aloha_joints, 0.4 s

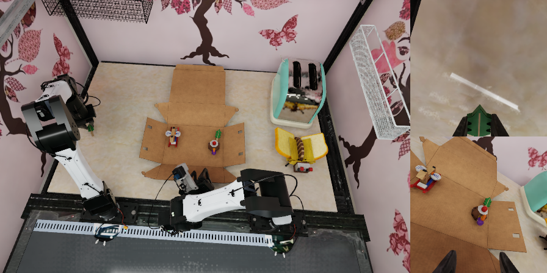R joints 97 110 70 -75 69 80, 122 -12 130, 94 -4 -33, 16 -81 57, 43. L joints 27 115 85 -60 0 -3, 336 469 45, 0 0 -100, 47 -88 0, 23. Camera -184 -35 915, 50 1 -87, 6 -100 2
[0.471, 2.005, 1.485, -1.052, -0.003, -0.045, 0.25, 1.686, 1.920, 1.214, -1.309, 1.201, 1.400, 0.47]

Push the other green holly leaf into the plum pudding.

[0.470, 1.955, 1.545, -1.159, -0.003, -0.046, 0.21, 1.686, 1.920, 1.214, -1.309, 1.201, 1.400, 0.47]
